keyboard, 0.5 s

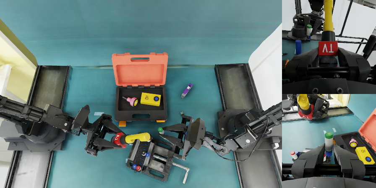R 70 662 150, -90 29 31, 31 -5 95, 15. L -82 644 117, 96 -2 -29, -28 -21 -94, 40. Camera 873, -2 91 42, 100 2 0

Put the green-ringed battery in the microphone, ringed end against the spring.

R> d9 r63 s11 k1 q8 j6 x15 L> d32 r25 w32 i4 q7 l10 x40
